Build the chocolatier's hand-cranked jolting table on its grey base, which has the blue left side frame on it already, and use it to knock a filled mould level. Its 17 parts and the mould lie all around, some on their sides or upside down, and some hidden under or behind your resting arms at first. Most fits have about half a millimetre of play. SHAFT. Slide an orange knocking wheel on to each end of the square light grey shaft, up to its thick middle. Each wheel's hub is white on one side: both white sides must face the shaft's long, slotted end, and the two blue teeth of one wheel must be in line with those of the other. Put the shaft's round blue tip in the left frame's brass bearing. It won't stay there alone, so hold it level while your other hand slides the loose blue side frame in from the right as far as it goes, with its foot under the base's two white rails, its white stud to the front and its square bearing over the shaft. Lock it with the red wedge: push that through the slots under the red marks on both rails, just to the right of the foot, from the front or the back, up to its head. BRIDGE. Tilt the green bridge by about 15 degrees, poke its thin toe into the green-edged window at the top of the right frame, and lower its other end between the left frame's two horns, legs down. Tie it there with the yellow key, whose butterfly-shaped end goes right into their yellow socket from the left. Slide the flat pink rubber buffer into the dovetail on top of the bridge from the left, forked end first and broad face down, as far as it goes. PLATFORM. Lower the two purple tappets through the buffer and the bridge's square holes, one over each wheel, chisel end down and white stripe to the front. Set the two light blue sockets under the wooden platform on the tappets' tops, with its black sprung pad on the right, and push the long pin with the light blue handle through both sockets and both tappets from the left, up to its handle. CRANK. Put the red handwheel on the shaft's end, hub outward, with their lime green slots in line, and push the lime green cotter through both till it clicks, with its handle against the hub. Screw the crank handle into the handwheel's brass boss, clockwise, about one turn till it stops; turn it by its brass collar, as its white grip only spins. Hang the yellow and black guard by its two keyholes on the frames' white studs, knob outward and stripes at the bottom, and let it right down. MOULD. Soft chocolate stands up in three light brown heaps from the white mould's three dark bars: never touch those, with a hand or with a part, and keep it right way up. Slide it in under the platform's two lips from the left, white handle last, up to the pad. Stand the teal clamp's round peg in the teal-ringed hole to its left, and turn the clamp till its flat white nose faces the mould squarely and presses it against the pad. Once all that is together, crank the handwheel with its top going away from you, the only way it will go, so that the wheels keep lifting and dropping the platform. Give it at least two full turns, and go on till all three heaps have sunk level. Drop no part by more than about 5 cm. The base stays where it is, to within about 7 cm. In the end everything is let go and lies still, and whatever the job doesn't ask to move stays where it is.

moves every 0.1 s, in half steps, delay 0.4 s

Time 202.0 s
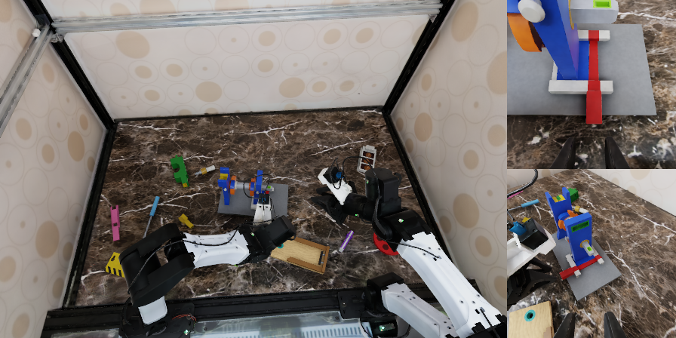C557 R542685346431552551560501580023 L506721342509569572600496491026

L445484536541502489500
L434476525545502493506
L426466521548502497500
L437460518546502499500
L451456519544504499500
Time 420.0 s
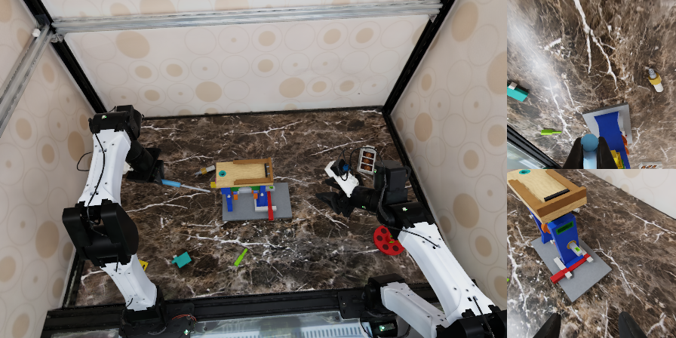C557 R547685351433553551561500579047 L433688358521598501516496599013

L543514509495478492490
L545514509496486494490
L537514509498490494490
L522514508498492496490
L512514507498492496490
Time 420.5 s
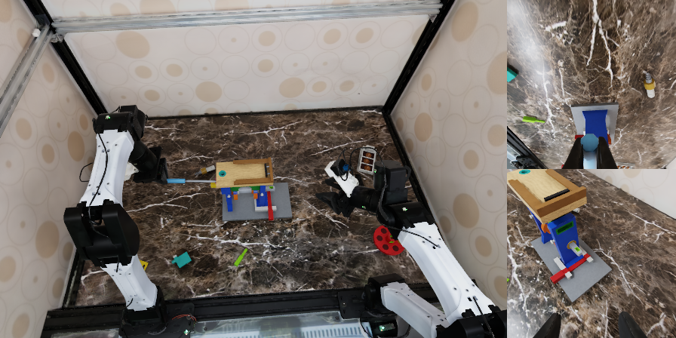C557 R547685351433553551561500579047 L437688358524597501498499600013

L508514507498494496490
L506514506
L508514507
L508514507
L506512504
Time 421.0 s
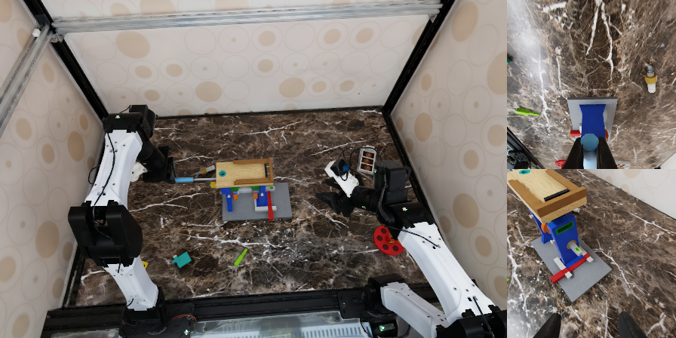C557 R547685351433553551561500579047 L441688358524597501494500600013

L504510504
L502506502
L502506502
L500506500
L500504500
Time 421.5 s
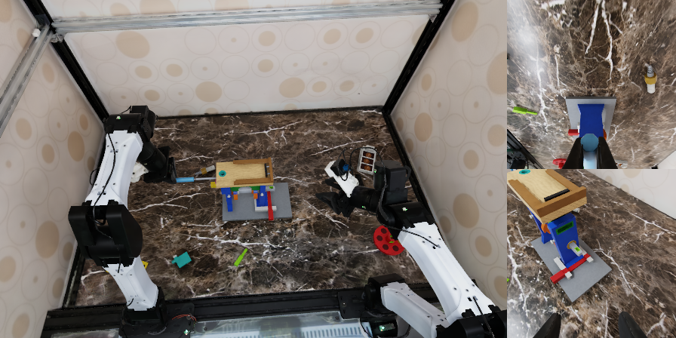C557 R547685351433553551561500579047 L441689359526597502493500600013

hold
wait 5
L504502500
L508502501
L510500501
L510500501
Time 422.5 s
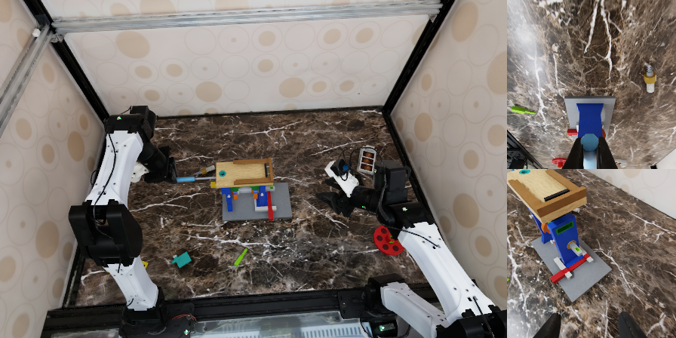C557 R547685351433553551561500579047 L442689359526596502493500600013

L508500501
L506500502
L504498502
hold
hold
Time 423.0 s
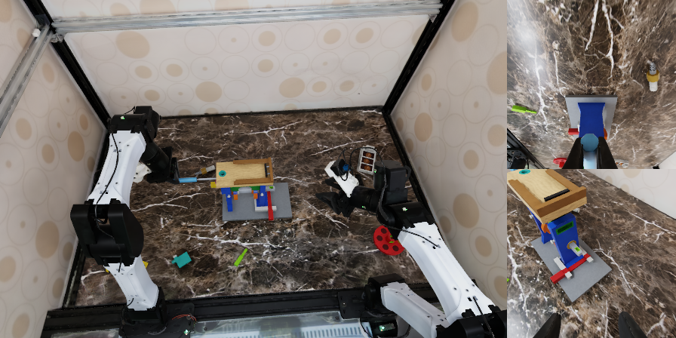C557 R547685351433553551561500579047 L444690359526596501494501600013

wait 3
L504498504
L506498504
L510498505
L510498505
L512498505
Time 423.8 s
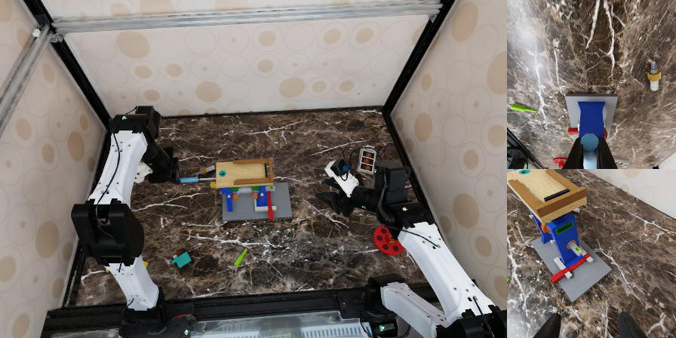C557 R547685351433553551561500579047 L444690359526596501493501600013

L516498505
L516500505
L518500505
L520502503
L520502505
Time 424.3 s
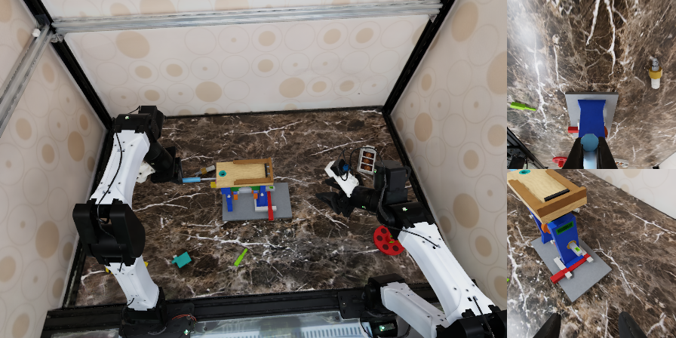C557 R547685351433553551561500579047 L446689359526596501493501600013

L518502503
L516502503
L516502503
L516502503
L516502503
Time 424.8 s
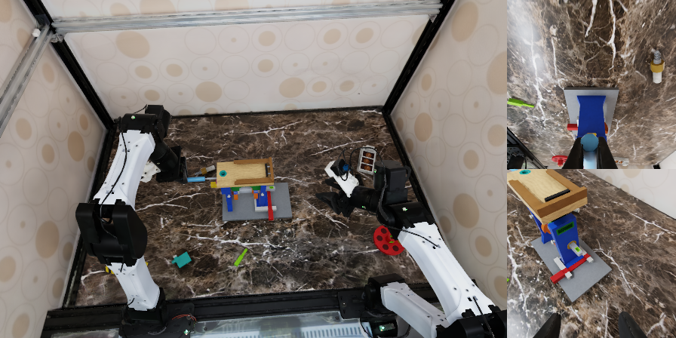C557 R547685351433553551561500580047 L450689359527596501493501600013

L516502505
L516502505
L518502505
L516502503
L516502503
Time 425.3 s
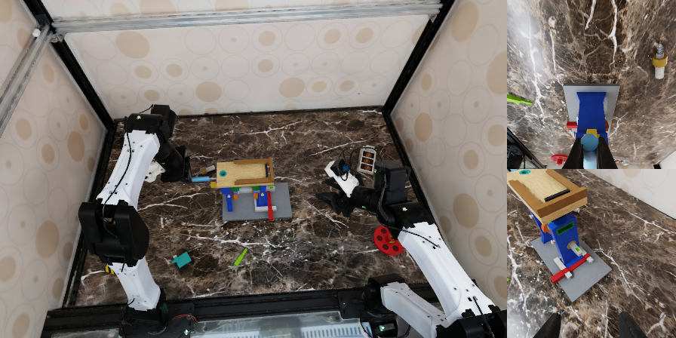C557 R547685351433553551561500580047 L453689360527596501493501600013

L516502503
L516502505
L516502505
L518502505
L516502503
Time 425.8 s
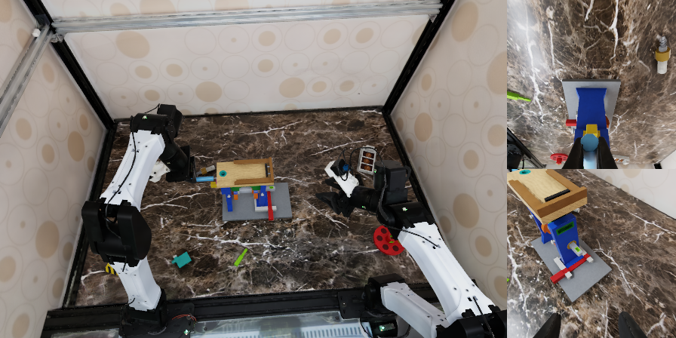C557 R547685351433553551561500580047 L456689360527596501493501600013

L516502503
L516502503
L516502505
L516502505
L516500503
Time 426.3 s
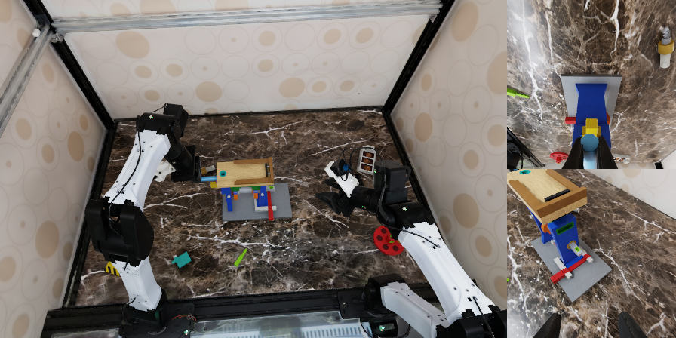C557 R547685351433553551561500580047 L460689360527596501493501600013

L514502503
L516502503
L516502503
L516502503
L516502503
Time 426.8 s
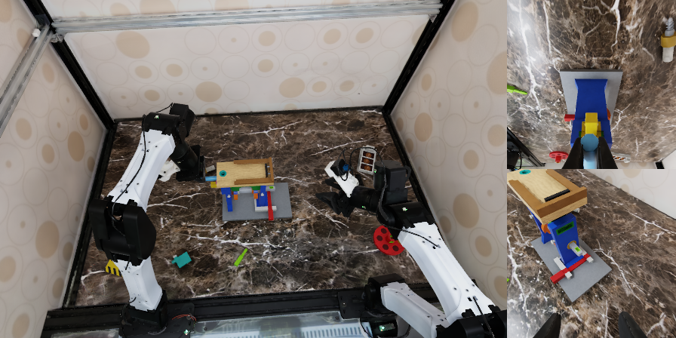C557 R547685351433553551561500580047 L463689360527596501493501600013

L518502503
L516502503
L514502503
L512502503
L508502503
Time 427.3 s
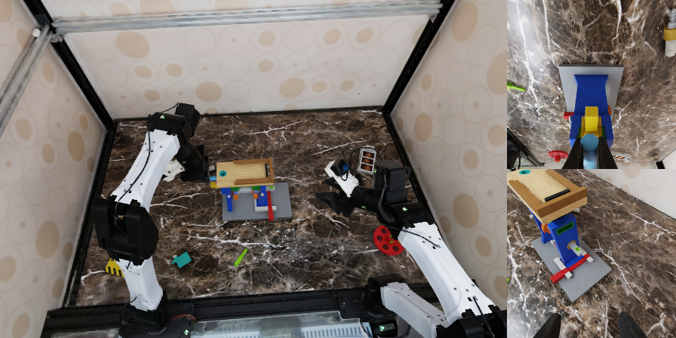C557 R547685351433553551561500580047 L466689361527596501493501600013

L504502502
hold
hold
L500502502500502502514
L500502502500502502511
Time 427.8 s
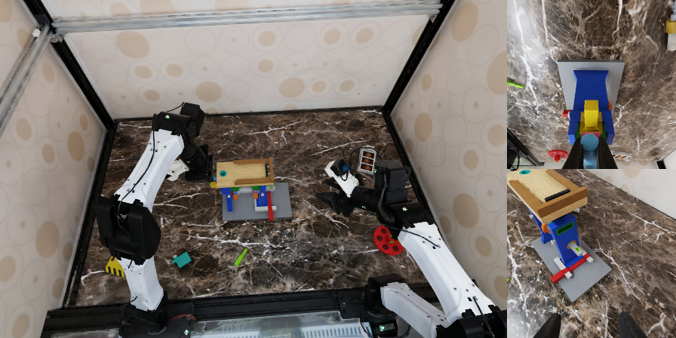C557 R547685351433553551561500580047 L468689361527596501493501600013

L498494502500502500509
L492484499
L482456499
L476436494
L479450490
L477476484494500502500
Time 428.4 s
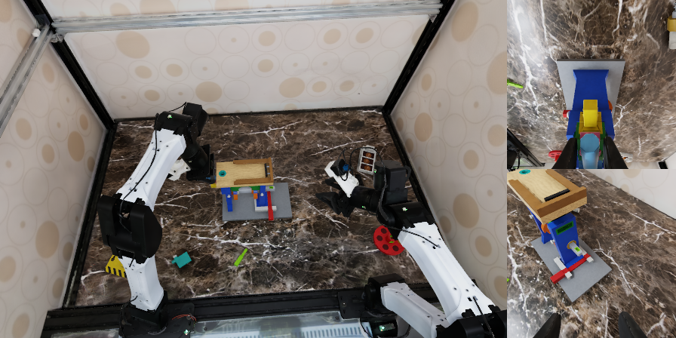C557 R547685351433553551561500580047 L469689362527596501494500600023

L479500479490500503500
L483504485492500503500
L485504489
L486504493
L488502495
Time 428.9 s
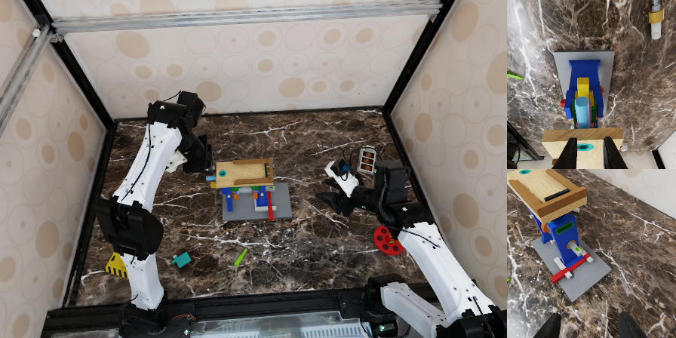C557 R547685351433553551561500580047 L468681362527596504494498600023

L490502497
L494502498
hold
hold
hold
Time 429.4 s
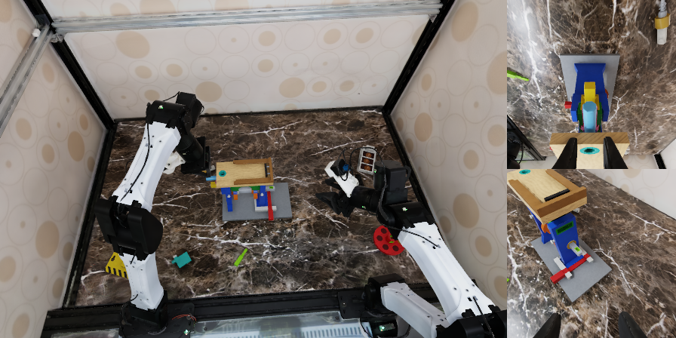C557 R547685351433553551561500580047 L467681361526596501493500600023

R516508505488512505500
R531516512475526510500
R555530518457548517500
R575542521440566524500
R587548516430578529500
R590550510426584531500
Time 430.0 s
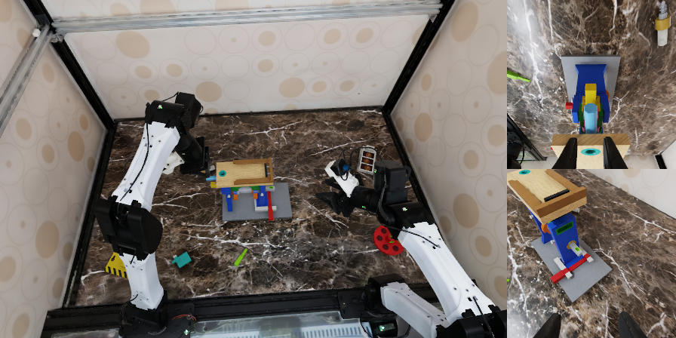C557 R548685352433553552563503578047 L466681361526596501494501600023

R590548504428588533500
R590542500431590535500
R591540492433592535500
R589540486435594538500
R586538480437594538500
